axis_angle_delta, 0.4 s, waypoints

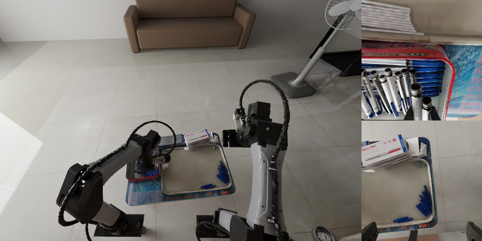R 275 -274 312, 48 0 -88, 1 -100 0, 93. L 242 117 85, -1 1 -100, -98 -18 1, 17. Camera -53 -47 824, 64 0 -76, 1 -100 1

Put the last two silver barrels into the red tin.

right position: 0.0 0.0 0.0
left position: -0.1 1.0 -2.4; rotation: 0.04 -0.33 -0.94 1.2; gripper: 1.4
